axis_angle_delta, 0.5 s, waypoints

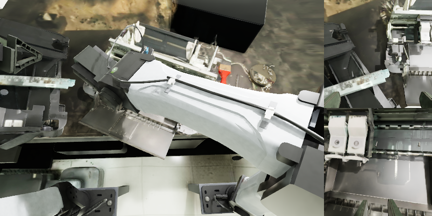R 306 53 129, 54 -6 -84, -32 -94 -14, 25. L 341 313 261, 56 -26 -79, -40 -92 2, 92. Camera 59 0 553, 40 -3 -92, -3 -100 2

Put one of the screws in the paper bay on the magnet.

right position: 3.7 1.3 -7.0; rotation: -0.61 0.17 -0.77 8.0; gripper: 2.2
left position: 0.2 0.0 0.2; rotation: -0.02 -0.71 -0.70 1.5
